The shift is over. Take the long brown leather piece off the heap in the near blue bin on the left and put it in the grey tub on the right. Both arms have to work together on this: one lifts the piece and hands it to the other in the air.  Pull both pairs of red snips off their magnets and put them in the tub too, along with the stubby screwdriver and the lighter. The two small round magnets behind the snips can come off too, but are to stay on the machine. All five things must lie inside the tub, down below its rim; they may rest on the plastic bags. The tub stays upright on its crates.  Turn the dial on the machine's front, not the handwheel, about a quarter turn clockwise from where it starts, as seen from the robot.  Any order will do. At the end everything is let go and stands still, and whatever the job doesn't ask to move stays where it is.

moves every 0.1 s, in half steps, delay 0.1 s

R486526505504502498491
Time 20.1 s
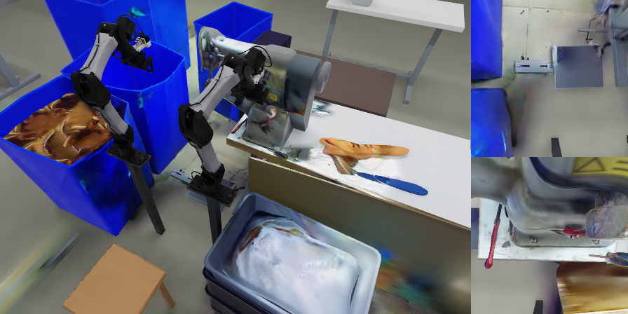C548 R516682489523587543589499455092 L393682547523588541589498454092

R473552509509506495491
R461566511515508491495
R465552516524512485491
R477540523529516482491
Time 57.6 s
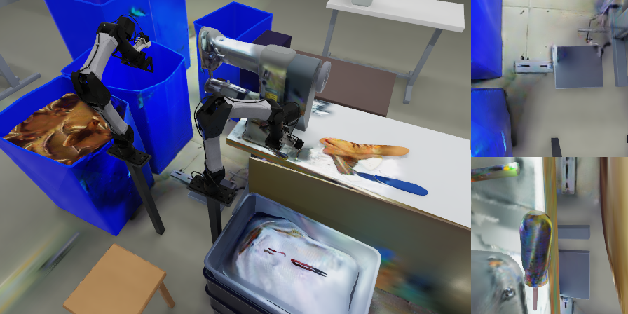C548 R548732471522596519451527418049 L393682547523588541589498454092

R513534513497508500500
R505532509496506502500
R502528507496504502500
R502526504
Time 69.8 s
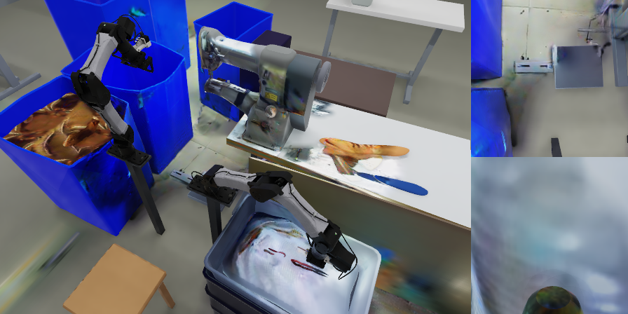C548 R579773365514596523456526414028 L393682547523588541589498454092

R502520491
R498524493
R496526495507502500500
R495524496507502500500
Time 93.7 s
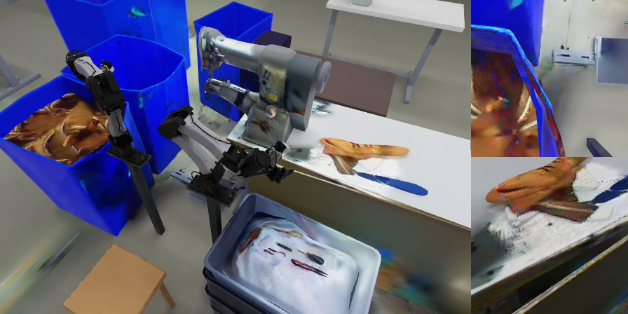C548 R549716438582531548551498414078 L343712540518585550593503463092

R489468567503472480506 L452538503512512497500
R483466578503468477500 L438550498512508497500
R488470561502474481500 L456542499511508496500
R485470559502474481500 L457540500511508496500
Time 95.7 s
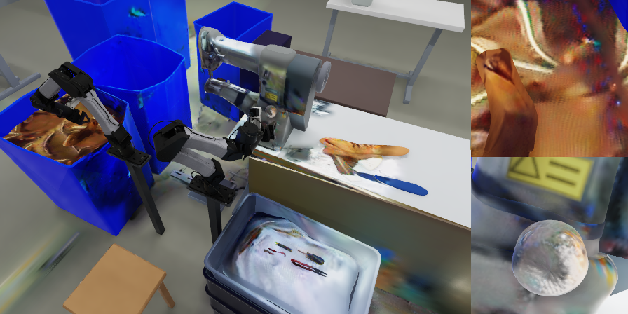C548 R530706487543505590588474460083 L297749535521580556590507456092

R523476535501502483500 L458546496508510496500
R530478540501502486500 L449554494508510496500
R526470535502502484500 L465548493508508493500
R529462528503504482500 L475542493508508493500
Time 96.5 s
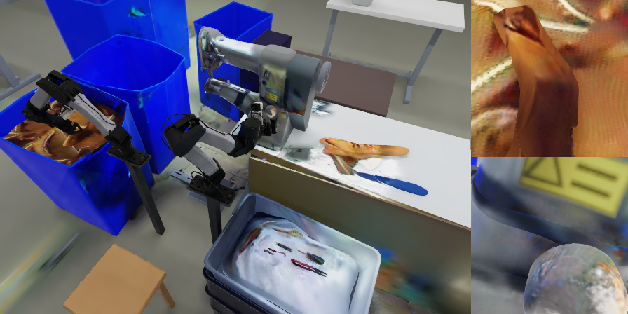C548 R533706494543505590587472460083 L283762534522580556586511450092

R519472517503502487500 L502522494504504488500
R518472516503502487500 L509518492504502485500
R518472516503502487500 L509520492504502485500
R521474516501502488500 L509520492502502484500
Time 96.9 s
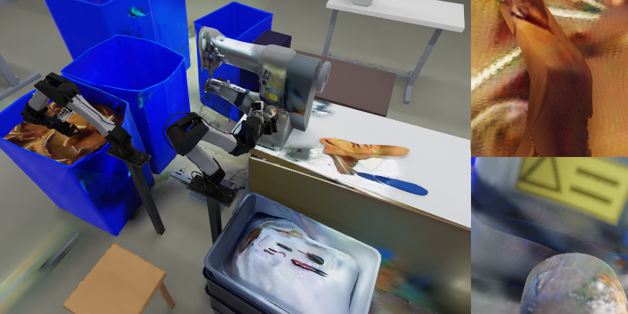C548 R534706496543505590587472460084 L281764533522580556585512449092

R519476517501500488500 L510520490502502484500
R517476513501500488500 L515516491503502482500
R516478512501500488500 L522512491502500481500
R514476511501500488500 L525508491502500481500
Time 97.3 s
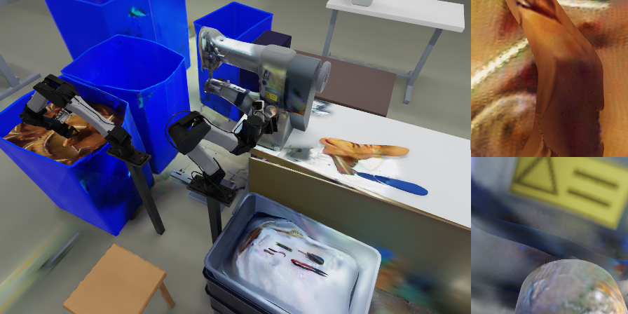C548 R535706496543505590587471460084 L278766533522580556584514448092

R514476511501500488500 L528508494502500481500
R513476510503500490500 L528508494500500480500
R513478510503500490500 L528508494500498480500
R510482507502500491500 L525506494502498481500
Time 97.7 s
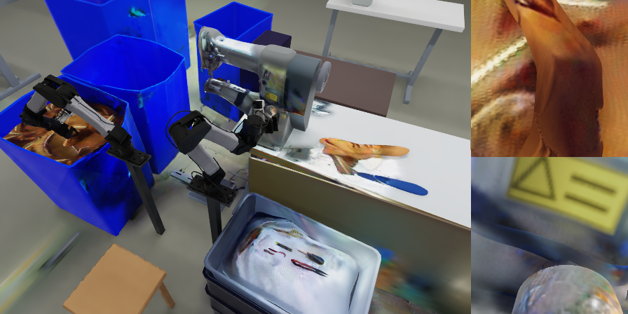C548 R536705497543504590586470460084 L279767533523580556584512448092

R506486505500500493500 L521502496501498486500
R503492502 L514498498502500491500
L507496500
L503496502
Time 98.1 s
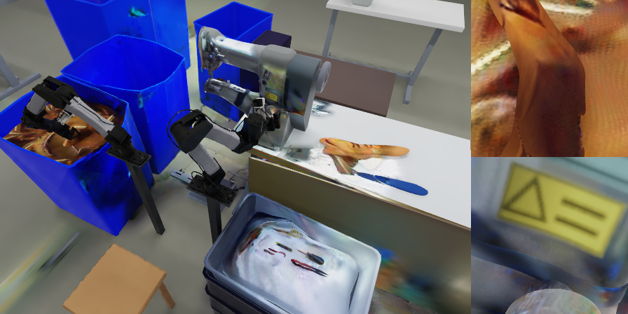C548 R536703498543502590585467459084 L282767532528578556585507448092

hold
hold
hold
R500502500502500501494 L502526517500504500500
R500502500502500501494 L506544532499506502500
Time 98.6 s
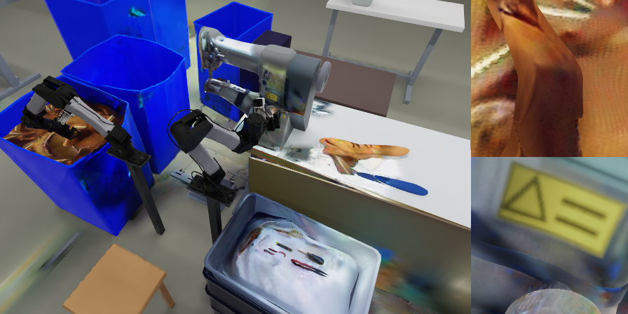C548 R536703498543502590585467459082 L282767532528577557585506448092

R500502500502500501488 L507558540499508502500
R498502499500500500488 L503556545501510506500
R498502499500500500488 L496536538501508508500
R498502499499500502488 L488528529503504510500
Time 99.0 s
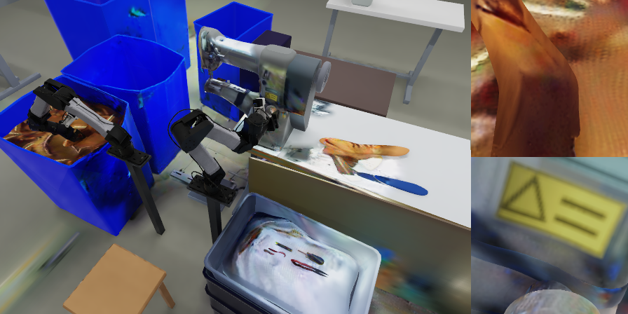C548 R537703498544501590585467459065 L285776536534577554583503444092

R497502500499500502488 L484524521503500510500
R497502500499500502488 L484528518503500510500
R498502499499500502488 L488528519501500508500
R498502499499500502488 L491526518500500507500
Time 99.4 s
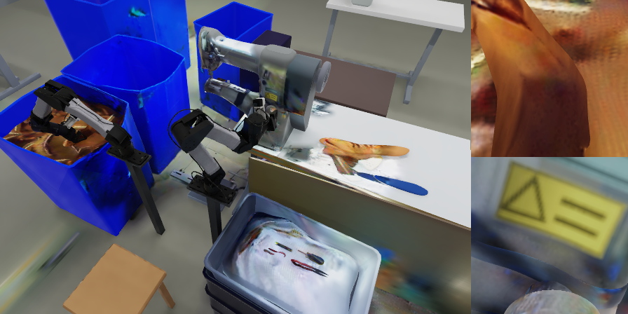C548 R537703498544501590585467459052 L284779537533577555583504444092

R498502499499500502494 L491522518500500507500
R498502499499500502494 L492524517501500506500
R498502499499500502494 L492526517501500506500
R498502499499500502504 L492524517501500506500
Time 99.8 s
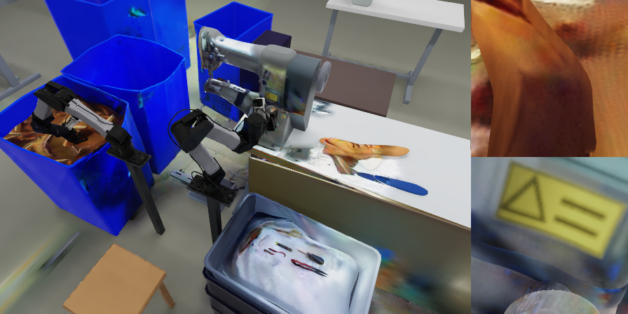C548 R537703498544501590585467459052 L284781537533577555583505444092

L492516517500500507500
L492510517501500506500
L493508515501500506500
L493508515
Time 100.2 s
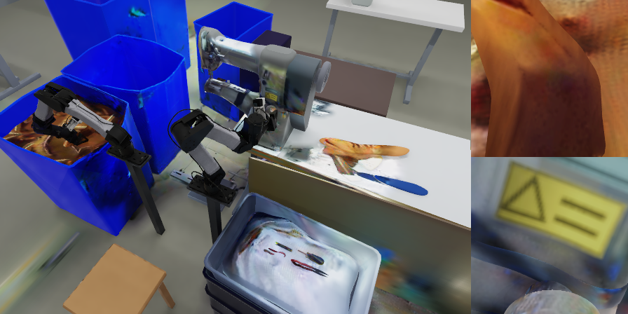C548 R537703498544501590585467459052 L284783537532577555583505444092

L493508515
L493508515
R498502499516500535500 L495506514
R498502499532500567500 L495506509
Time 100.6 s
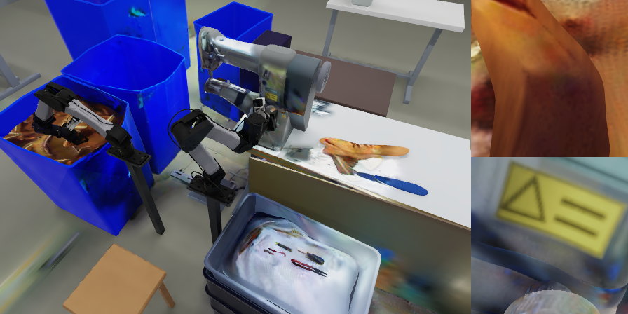C548 R537703498544502590586469459052 L284783538532577555583505444092

R498502499547500594500 L495506506
R498502499554500610500 L495504504
R498502499558500618500 L496504502
R497502500560500622500 L494504501
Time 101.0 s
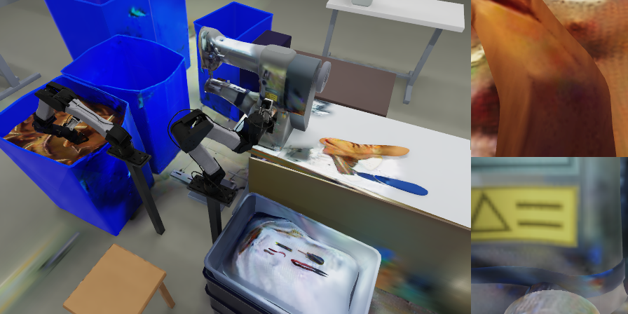C548 R537702498544501590588518457052 L284783539532577555583506444092

R497502500560500622500 L497504500
R497502500562500623500 L497504500
R497502500561500625500 L498504499
R497502500561500625500
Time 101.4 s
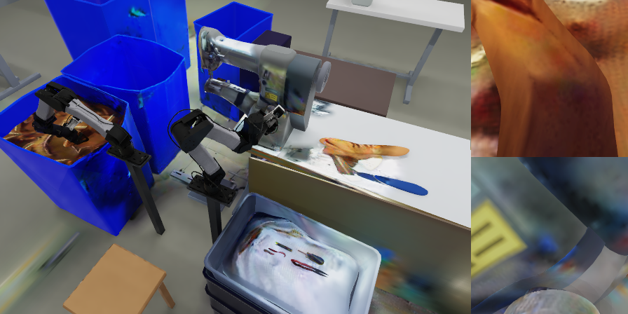C548 R537702498544501590561572469052 L284783539531577555583506444092

R497502500546500591500
R497502500529498558500
R497502500516498532500
R497500500509498517500
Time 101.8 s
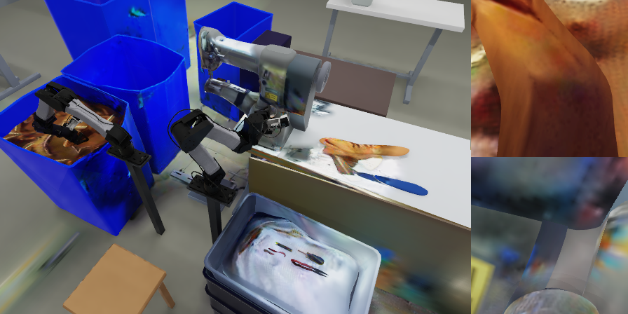C548 R537703498544501590531593483052 L284783539531577555583506444092

R497500500504500511500
R497500500502500507500
hold
hold
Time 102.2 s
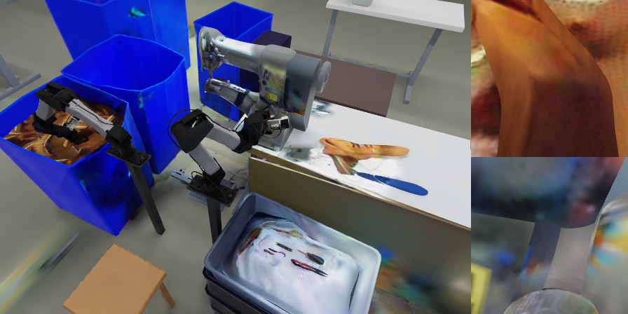C548 R537703498544501590527595485052 L283783539531577555583506444092

hold
hold
R497502500500498500528 L498502499499500502460
R497500500498498499528 L498502499499500502460
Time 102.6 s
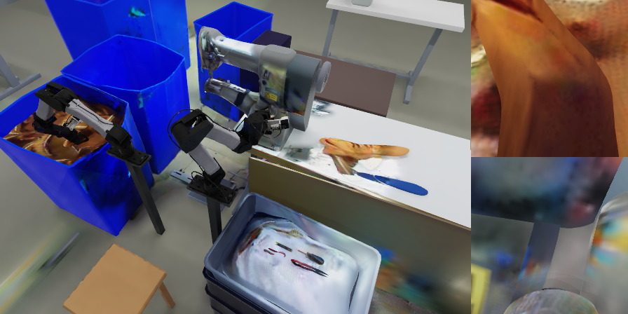C548 R537703498545501590526595485061 L284783539532577555583505445074

R498500499500500497518 L497504498498500503460
L499502494497498500460
L499500494497498500460
L499500494497498500460
